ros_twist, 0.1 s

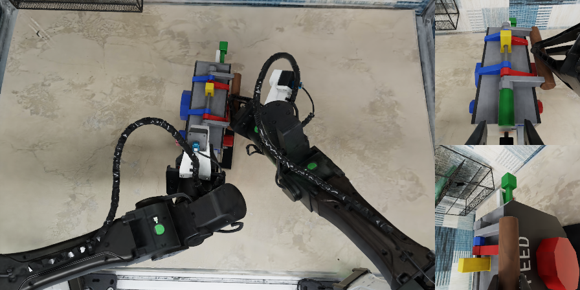R 371 -46 223, 75 48 -46, -5 -65 -76, 18. L 260 21 243, 87 -7 -48, -8 -100 0, 29. Camera 33 -11 1002, 30 0 -95, 3 -100 1

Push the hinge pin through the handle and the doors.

right_twist: {linear: {x: -0.001, y: -0.001, z: -0.003}, angular: {x: 0.00, y: 0.00, z: 0.00}}
right_gripper: {position: 0.058}
left_twist: {linear: {x: 0.000, y: 0.000, z: 0.000}, angular: {x: 0.00, y: 0.00, z: 0.00}}
left_gripper: {position: 0.030}
